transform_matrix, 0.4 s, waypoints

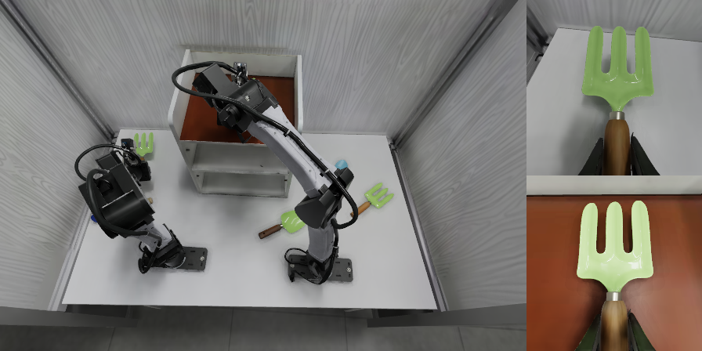R 323 37 343, 70 2 -71, 2 -100 -1, 21. L 306 411 53, 77 15 -62, 19 -98 1, 21. Camera -183 -45 904, 49 2 -87, 7 -100 2
right matrix: 0.714 0.022 0.700 0.323 0.012 -1.000 0.019 0.037 0.700 -0.006 -0.714 0.343; gripper: 0.021
left matrix: 0.612 0.191 0.767 0.306 0.124 -0.982 0.146 0.411 0.781 0.006 -0.624 0.053; gripper: 0.021

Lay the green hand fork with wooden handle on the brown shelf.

right matrix: 0.722 0.016 0.692 0.319 0.024 -1.000 -0.002 0.036 0.692 0.018 -0.722 0.337; gripper: 0.000
left matrix: 0.612 0.192 0.767 0.306 0.126 -0.981 0.145 0.411 0.781 0.008 -0.625 0.054; gripper: 0.000
